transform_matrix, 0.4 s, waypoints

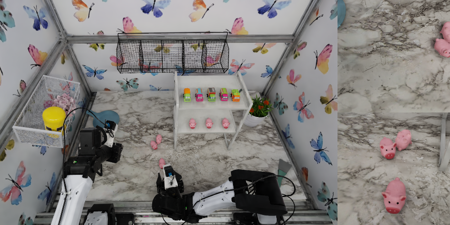R 176 71 80, 90 25 -35, 26 -97 -2, 55. L 249 280 196, 66 -17 -73, -24 -97 0, 44. Camera -126 68 872, 63 -1 -77, -1 -100 1
right matrix: 0.344 0.260 0.902 0.176 0.077 -0.965 0.249 0.071 0.936 -0.016 -0.352 0.080; gripper: 0.055
left matrix: 0.708 -0.241 0.664 0.249 -0.173 -0.971 -0.168 0.280 0.685 0.004 -0.728 0.196; gripper: 0.044

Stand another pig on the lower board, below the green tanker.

right matrix: 0.340 0.255 0.905 0.176 0.095 -0.967 0.237 0.066 0.936 0.005 -0.353 0.075
left matrix: 0.687 -0.259 0.679 0.252 -0.180 -0.966 -0.186 0.278 0.704 0.006 -0.710 0.202; gripper: 0.045
